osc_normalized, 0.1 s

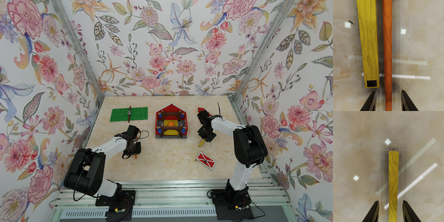R 341 -230 31, 14 -12 -98, -73 -68 -2, 30. L 254 233 20, 20 -6 -98, 12 -99 8, 30. Camera -130 47 872, 65 -2 -76, -1 -100 1

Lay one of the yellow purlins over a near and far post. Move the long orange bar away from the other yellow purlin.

[-0.001, 0.003, 0.000, 0.000, 0.000, 0.000, 0.31, 0.000, 0.003, 0.002, 0.000, 0.000, 0.000, 0.33]
